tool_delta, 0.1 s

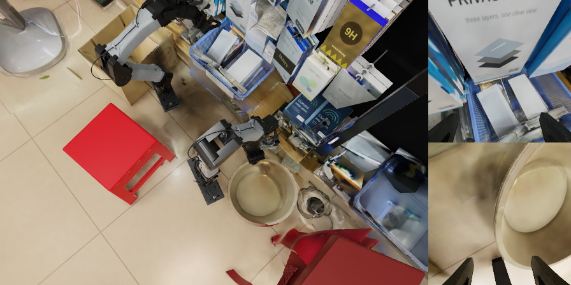R 161 1141 271, 6 97 -25, 30 -26 -92, 65. L -5 850 752, 75 57 34, 43 -2 -90, 92. Camera 1304, 0 96 28, 100 0 0

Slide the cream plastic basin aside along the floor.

R500498507498500501501
